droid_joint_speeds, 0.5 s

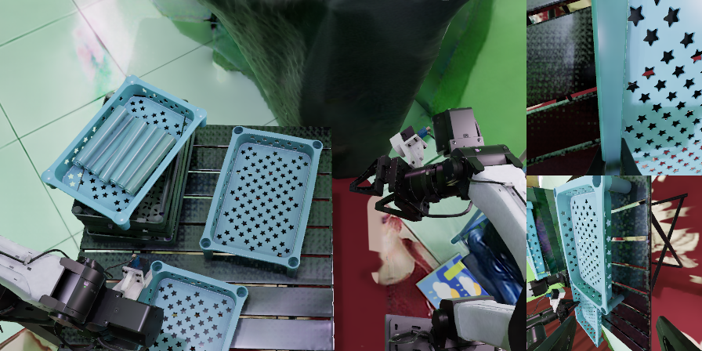R joints 12 71 47 -49 -42 25, 211 -238 137, 7 70 -71, -8 -71 -70, 74. L joints -102 86 45 -43 0 -91, -49 153 29, -2 -10 -99, -19 -98 10, 11. Camera -220 -93 988, 47 5 -88, 11 -99 0

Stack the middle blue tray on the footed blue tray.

[0.00, 0.00, 0.00, 0.00, 0.00, 0.00, 0.22, 0.21, -0.08, 0.51, -0.59, 0.02, 0.19, 1.00]
